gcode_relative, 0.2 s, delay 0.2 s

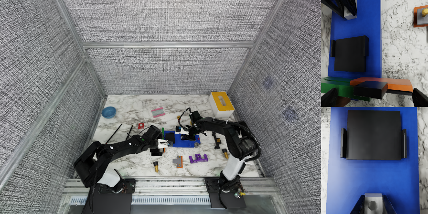R 295 -99 33, 1 54 -84, 100 -2 0, 22. L 229 48 67, 29 -50 -81, -93 3 -36, 93. Camera -138 52 897, 64 0 -77, 0 -100 -1

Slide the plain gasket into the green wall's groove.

T1 G91 G1 X0.0 Y0.0 Z0.0 A0.0 B0.0 C0.0 S0.0
T2 G91 G1 X0.1 Y0.3 Z0.1 A0.0 B0.0 C0.0 S93.5
